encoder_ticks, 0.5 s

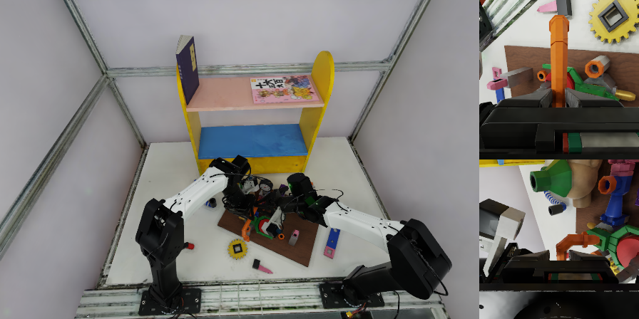R joints 34 83 46 -1 -37 -104, 266 -7 153, 20 85 -49, -28 -43 -86, 26. L joints -36 106 90 -72 32 -8, 231 27 148, -27 -44 -86, 40 76 -51, 13. Camera -118 62 877, 65 -1 -76, -3 -100 -2
2436,2996,2575,2041,1631,862,26,1642,3258,3076,1225,2410,1957,13

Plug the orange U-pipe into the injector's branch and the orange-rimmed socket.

2335,2815,2569,1801,1631,929,27,1587,3349,3256,1129,2242,1899,0
